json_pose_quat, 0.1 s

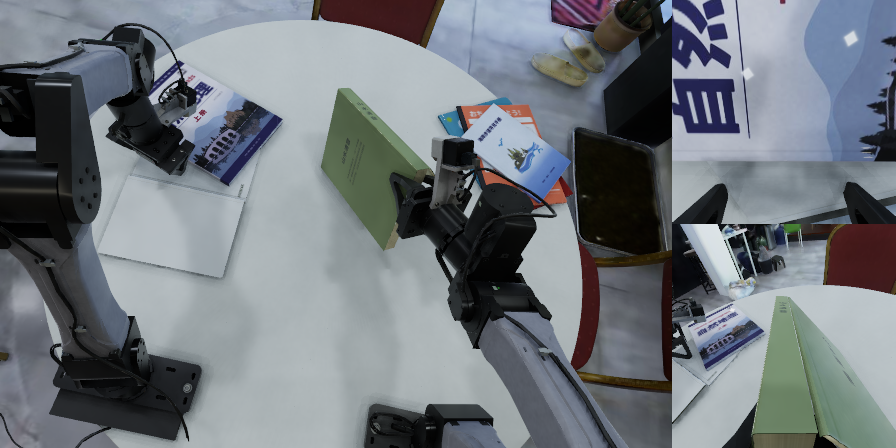R 341 -95 189, 76 54 -36, 51 -84 -19, 22. L 367 321 23, 7 -3 -100, -32 -95 1, 85. Camera -6 21 717, 42 -5 -90, 19 -97 15
{"right": {"position": [0.341, -0.095, 0.189], "rotation": [0.228, -0.806, -0.168, -0.519], "gripper": 0.022}, "left": {"position": [0.367, 0.321, 0.023], "rotation": [0.010, 0.986, -0.160, 0.037], "gripper": 0.085}}

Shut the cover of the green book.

{"right": {"position": [0.340, -0.097, 0.187], "rotation": [0.231, -0.808, -0.165, -0.517], "gripper": 0.000}, "left": {"gripper": 0.086}}
